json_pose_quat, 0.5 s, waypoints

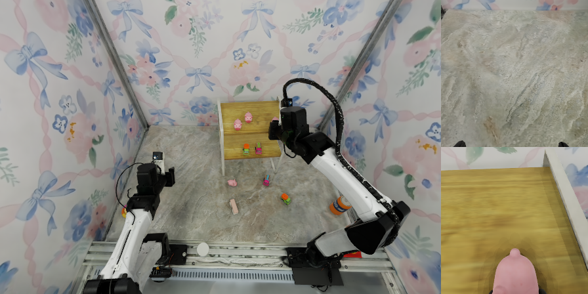R 413 -153 351, 88 4 -47, 4 -100 -1, 28. L 301 316 180, 87 0 -50, 0 -100 0, 62. Camera -127 61 869, 63 2 -78, 2 -100 -1
{"right": {"position": [0.413, -0.153, 0.351], "rotation": [0.014, -0.857, -0.015, -0.515], "gripper": 0.028}, "left": {"position": [0.301, 0.316, 0.180], "rotation": [0.001, -0.865, 0.000, -0.502], "gripper": 0.062}}

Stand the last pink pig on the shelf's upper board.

{"right": {"position": [0.409, -0.153, 0.355], "gripper": 0.056}, "left": {"position": [0.301, 0.316, 0.181], "rotation": [0.000, -0.865, -0.001, -0.502], "gripper": 0.064}}
